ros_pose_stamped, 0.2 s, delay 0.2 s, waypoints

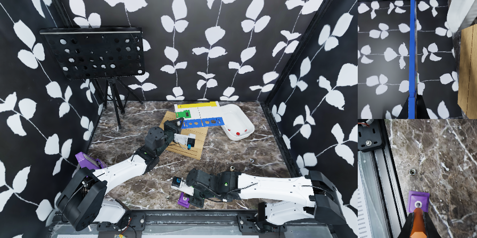R 86 26 114, 12 51 -85, 97 -25 -1, 14. L 360 50 267, 83 -56 -3, -2 3 -100, 4. Camera -120 63 871, 63 0 -78, 1 -100 1
right_pose: {position: {x: 0.0857, y: 0.0263, z: 0.1140}, orientation: {x: -0.761, y: -0.589, z: -0.212, w: 0.170}}
right_gripper: {position: 0.0143}
left_pose: {position: {x: 0.3596, y: 0.0501, z: 0.2669}, orientation: {x: -0.334, y: 0.635, z: -0.613, w: 0.331}}
left_gripper: {position: 0.0039}

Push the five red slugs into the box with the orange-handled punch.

right_pose: {position: {x: 0.0860, y: 0.0283, z: 0.1072}, orientation: {x: -0.763, y: -0.590, z: -0.206, w: 0.166}}
right_gripper: {position: 0.0000}
left_pose: {position: {x: 0.3597, y: 0.0501, z: 0.2669}, orientation: {x: -0.333, y: 0.635, z: -0.613, w: 0.332}}
left_gripper: {position: 0.0000}
